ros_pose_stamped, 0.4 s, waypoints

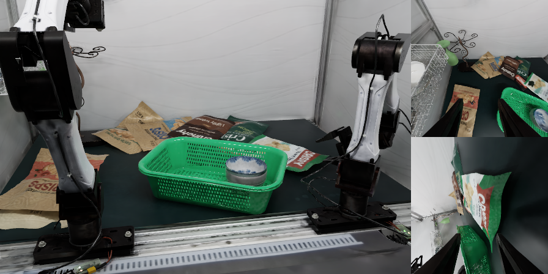R 272 -367 71, 70 54 -46, -38 -27 -89, 58. L 277 293 440, 85 -4 -52, -5 -100 0, 56. Camera -674 168 507, 92 -16 -36, -17 -98 0
right_pose: {position: {x: 0.2721, y: -0.3675, z: 0.0708}, orientation: {x: -0.766, y: 0.382, z: -0.223, w: 0.467}}
right_gripper: {position: 0.0577}
left_pose: {position: {x: 0.2768, y: 0.2931, z: 0.4405}, orientation: {x: 0.871, y: -0.020, z: 0.490, w: 0.014}}
left_gripper: {position: 0.0558}

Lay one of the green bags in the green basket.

right_pose: {position: {x: 0.2717, y: -0.3667, z: 0.0544}, orientation: {x: -0.754, y: 0.376, z: -0.232, w: 0.486}}
right_gripper: {position: 0.0579}
left_pose: {position: {x: 0.2766, y: 0.2929, z: 0.4407}, orientation: {x: 0.871, y: -0.021, z: 0.490, w: 0.015}}
